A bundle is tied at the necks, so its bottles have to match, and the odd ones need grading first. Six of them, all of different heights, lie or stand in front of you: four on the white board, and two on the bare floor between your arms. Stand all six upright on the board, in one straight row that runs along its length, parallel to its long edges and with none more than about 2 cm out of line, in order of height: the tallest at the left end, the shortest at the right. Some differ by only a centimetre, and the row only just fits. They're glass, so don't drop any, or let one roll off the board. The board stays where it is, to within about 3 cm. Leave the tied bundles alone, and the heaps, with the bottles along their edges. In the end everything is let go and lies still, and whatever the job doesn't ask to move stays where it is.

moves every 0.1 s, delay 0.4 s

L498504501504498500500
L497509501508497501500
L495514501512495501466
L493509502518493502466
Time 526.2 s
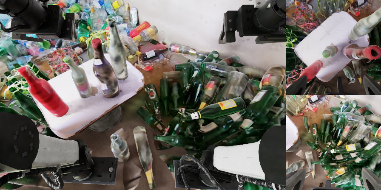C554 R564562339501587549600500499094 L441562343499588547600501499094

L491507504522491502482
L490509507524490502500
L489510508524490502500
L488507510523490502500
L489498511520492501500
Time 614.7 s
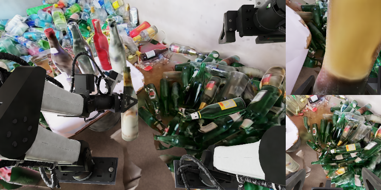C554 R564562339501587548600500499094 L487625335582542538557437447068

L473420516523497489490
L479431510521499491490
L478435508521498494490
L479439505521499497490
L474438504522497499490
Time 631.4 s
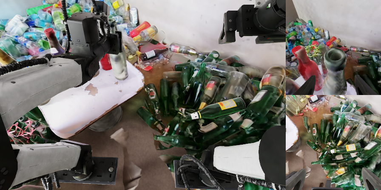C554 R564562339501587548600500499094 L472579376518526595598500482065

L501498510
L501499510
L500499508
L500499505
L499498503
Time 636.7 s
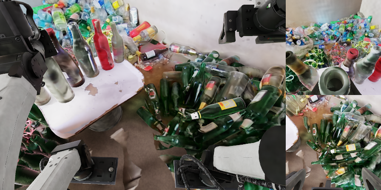C554 R564562339501587548600500499094 L418565346449533579585503553033

L484485498510492504490
L485484498511492503490
L485484498511492503490
L486484498511493503490
L488482497511494504490
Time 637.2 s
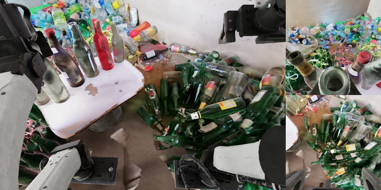C554 R564562339501587548600500499094 L413567346443532576581504559033

L490481497510495504490
L492480497510495505490
L493479497510495505490
L493479497510496505490
L494480498510496504490
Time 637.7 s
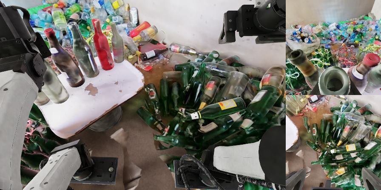C554 R564562339501587548600500499094 L410569347441532574578503562033

L495481498509497504490
L496482498508497504490
L497484498507498503490
L499487498506499502490
L500491499504500501490
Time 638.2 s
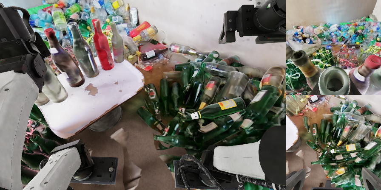C554 R564562339501587548600500499094 L409568346439530573577502564033

L501496499
hold
L501502500
L501502500
L501502500
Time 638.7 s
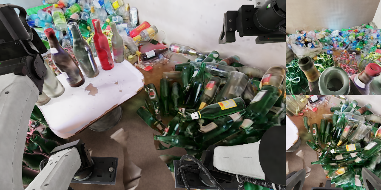C554 R564562339501587548600500499094 L408563346436523573575500566033

L501502500
L501502500
L501502500
hold
L501502500
hold
L496502508
L492503515
L487507524
L485508531
L486507532502502501490
L489504529504503502490
L493499522506503502490
L495501517505503502490
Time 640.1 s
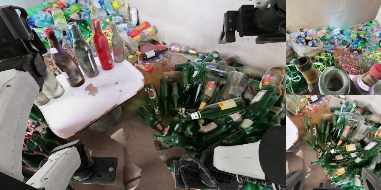C554 R564562339501587548600500499094 L405568348435527571574501567033

L497506514504503502490
L497512513502503502490
L498514512
L499511511
L499507510502502501490
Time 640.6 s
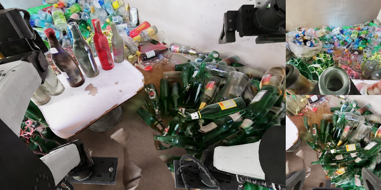C554 R564562339501587548600500499094 L401571355435526571574500568033

L499504509502502502490
L500506509501502502490
L500508508
L500508508
L501507508500503501490
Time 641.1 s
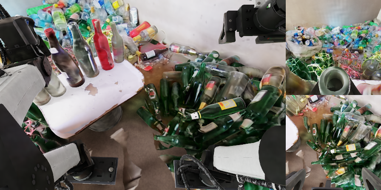C554 R564562339501587548600500499094 L401576356435525571574500567033

L501504508501503501490
L501502507501503501490
L500502507
L500502507
L500502507
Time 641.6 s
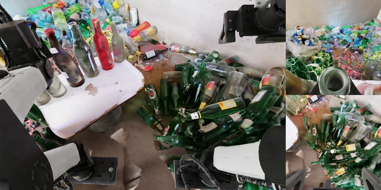C554 R564562339501587548600500499094 L401578357435525572574500567033

L501502506
L501501504
L501500502
hold
hold
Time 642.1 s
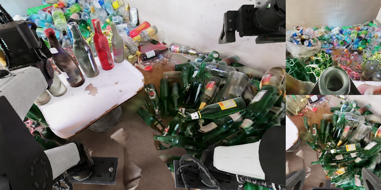C554 R564562339501587548600500499094 L400578357435524572574499567033

hold
L500501500499500500534
L500501500499500500534
L500501500499500500529
L501512498495500498500
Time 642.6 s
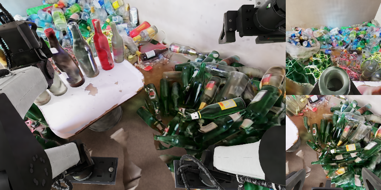C554 R564562339501587548600500499094 L401578358436524573575499566033

L501515497493500497500
L501516497493500497500
L501516497493500497500
L507513490493500497500
L513508484494500498500
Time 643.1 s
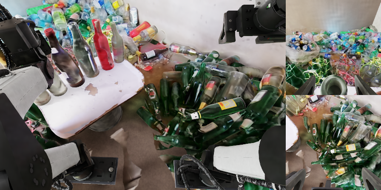C554 R564562339501587548600500499094 L400574359436518575576498566065

L520502477496500498500
L523501473497499499500
L525507470495498498500
L524511468494497497500
L523505469493496496500
L522498470493496496500
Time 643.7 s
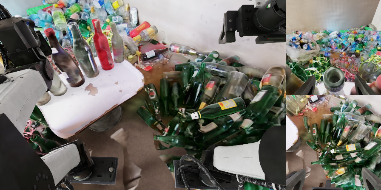C554 R564562339501587548600500499094 L404572355437518575577498564065

L520495470493495496500
L516487468495494497500
L512485465496494498500
L509487464496494498500
L503496473496494498500
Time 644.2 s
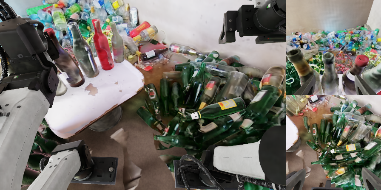C554 R564562339501587548600500499094 L416567346439519577579499562065

L499504483495494498500
L496509490495494498500
L497507494496496498500
L498504496498496498500
L498502496499497499500
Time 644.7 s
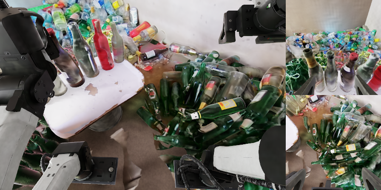C554 R564562339501587548600500499094 L422558336439519577578499562065

L498502498
L498502499
hold
hold
hold
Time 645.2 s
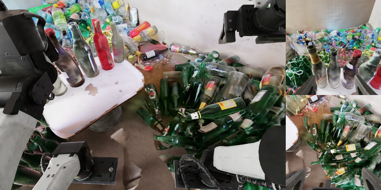C554 R564562339501587548600500499094 L422560334437522575576500565065

hold
hold
hold
hold
hold
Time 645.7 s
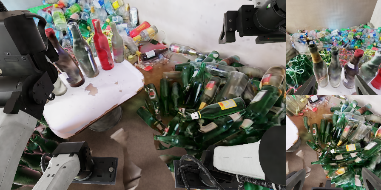C554 R564562339501587548600500499094 L421560334436522573575500566065

hold
hold
hold
hold
hold
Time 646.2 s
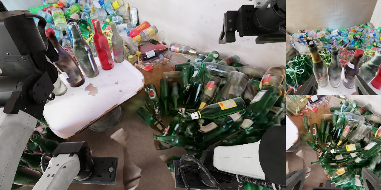C554 R564562339501587548600500499094 L421560334436522573575500566065

hold
hold
hold
hold
hold
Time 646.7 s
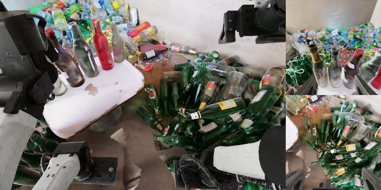C554 R564562339501587548600500499094 L421560334436522573575500566065

done
